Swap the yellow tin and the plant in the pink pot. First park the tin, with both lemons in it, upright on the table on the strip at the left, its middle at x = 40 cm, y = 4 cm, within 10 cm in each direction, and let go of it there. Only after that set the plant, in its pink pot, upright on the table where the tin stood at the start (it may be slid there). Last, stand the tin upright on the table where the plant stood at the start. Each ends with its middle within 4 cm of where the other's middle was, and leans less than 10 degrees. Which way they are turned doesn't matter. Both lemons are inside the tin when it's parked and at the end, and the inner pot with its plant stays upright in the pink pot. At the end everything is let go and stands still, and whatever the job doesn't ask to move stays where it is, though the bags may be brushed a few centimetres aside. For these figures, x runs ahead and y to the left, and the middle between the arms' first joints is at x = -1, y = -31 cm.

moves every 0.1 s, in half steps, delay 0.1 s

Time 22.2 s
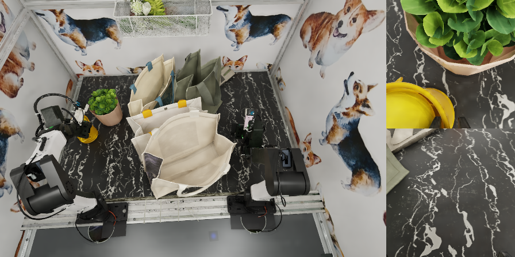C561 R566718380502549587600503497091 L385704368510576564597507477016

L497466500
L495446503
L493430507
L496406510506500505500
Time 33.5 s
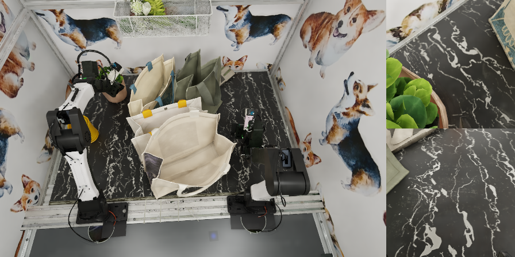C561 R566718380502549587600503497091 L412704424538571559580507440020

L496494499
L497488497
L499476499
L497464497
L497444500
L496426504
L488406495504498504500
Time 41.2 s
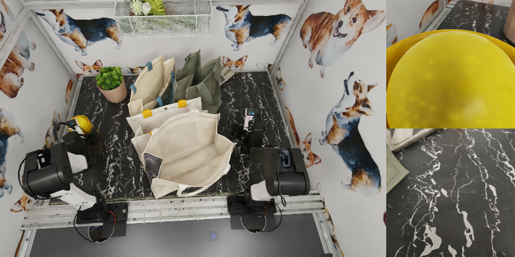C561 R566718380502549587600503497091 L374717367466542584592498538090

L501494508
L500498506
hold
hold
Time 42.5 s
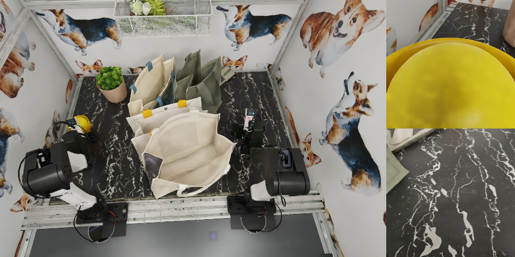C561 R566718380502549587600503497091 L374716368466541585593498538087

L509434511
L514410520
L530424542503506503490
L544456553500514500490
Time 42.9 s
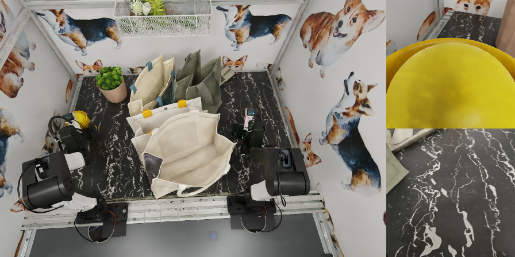C561 R566718380502549587600503497091 L375707371468541586594498535087

L538488542496512499490
L538502544494512498490
L543500554497514500490
L552492568501518501490
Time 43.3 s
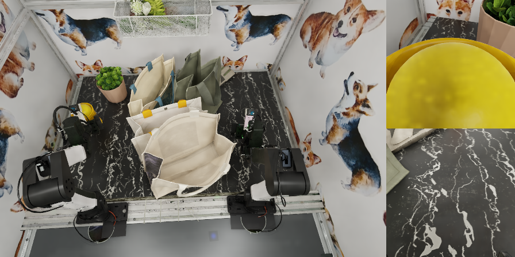C561 R566718380502549587600503497091 L382705379476543587596498527087

L556486573504518501490
L554484575507518501490
L539482556507514501490
L531486543507514501490
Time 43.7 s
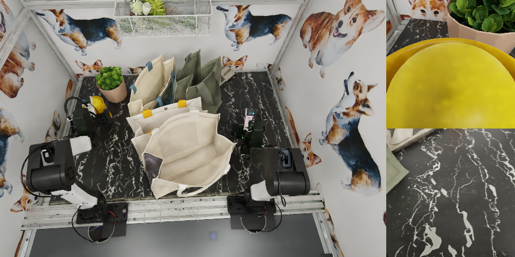C561 R566718380502549587600503497091 L391707390486544588599498517087

L528486538506514502490
L526494537507512504490
L525500532509508502490
L518508522509504502490
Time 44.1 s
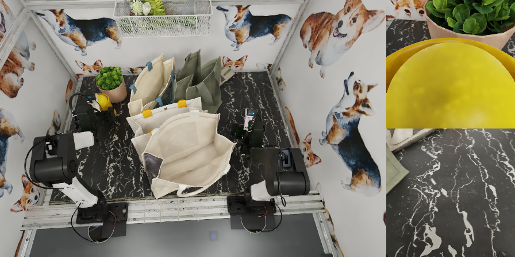C561 R566718380502549587600503497091 L394710394492546589599497511087

L511506515510502504490
L505492512513500503490
L502490510513500503490
L503494505513498503490
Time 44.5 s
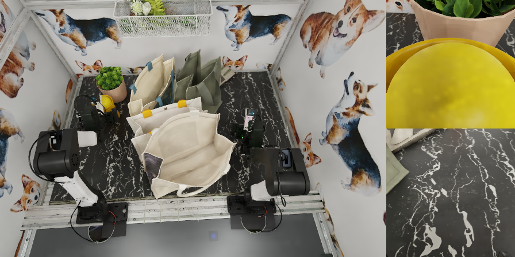C561 R566718380502549587600503497091 L396714396493546588600497509087

L504502501510498504490
L504506498509498502490
L500504497507498501490
L499502499509498502490
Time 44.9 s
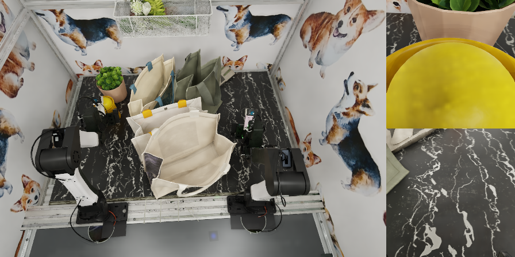C561 R566718380502549587600503497091 L397716396494545589600497508087

L500504497506498502490
L501504496506498502490
L500504494
L498504493
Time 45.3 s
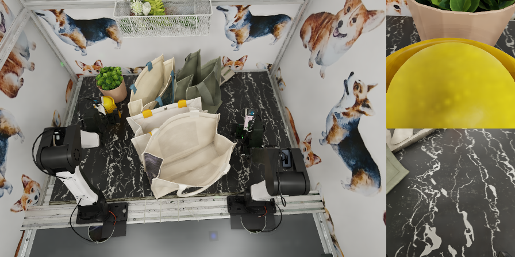C561 R566718380502549587600503497091 L397716397494542590600498508087

L500504494
L498504493
L498504493
L500504494
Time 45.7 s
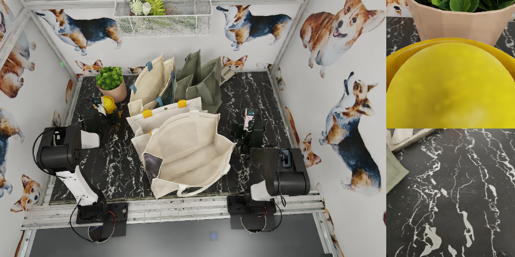C561 R566718380502549587600503497091 L397716396493541591600498508087

L498502496
L500504497
L500504497
hold
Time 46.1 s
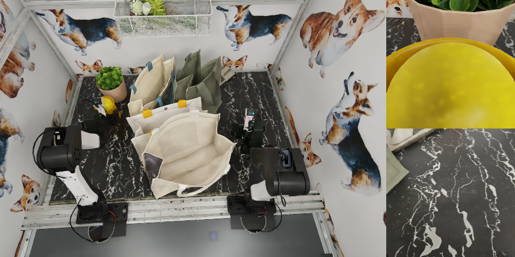C561 R566718380502549587600503497091 L397716396493541591600498508087

hold
hold
L500502497499500499514
hold
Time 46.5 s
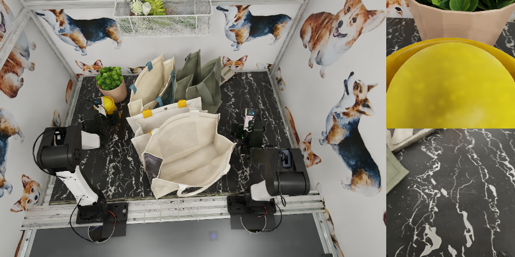C561 R566718380502549587600503497091 L397716396493541591600498509087

hold
hold
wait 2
L501500487
L503500476
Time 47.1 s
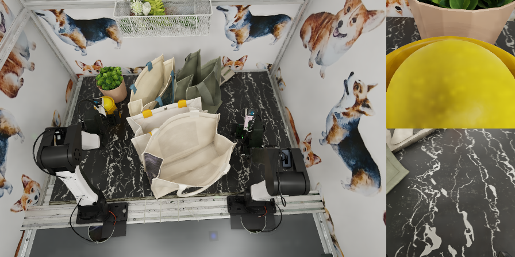C561 R566718380502549587600503497091 L397717396493541591600498509090

L506494457
L507476450
L506452442509500502500
L508440440510500501500
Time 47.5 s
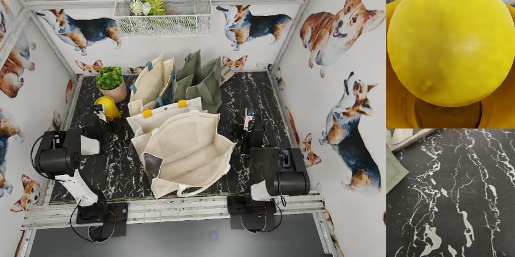C561 R566718380502549587600503497091 L398720387493546589600498509090

L505446451510500501500
L507446447
L508452440
L506456442
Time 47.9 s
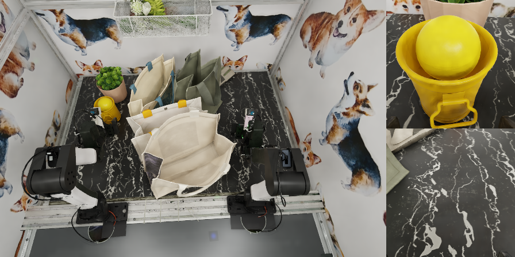C561 R566718380502549587600503497091 L399711378493540591600498509090

L504460456
L500490473493500499500
L500512482489500498500
L498520487489500498500
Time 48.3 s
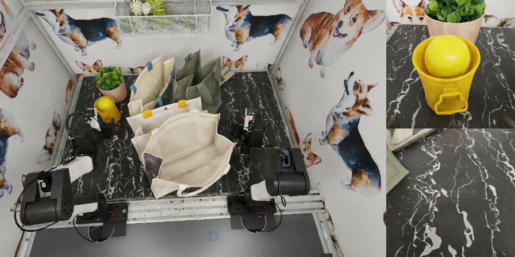C561 R566718380502549587600503497091 L400702373493537593600498509090

L497512492493500499500
L497504495
L497500497
hold
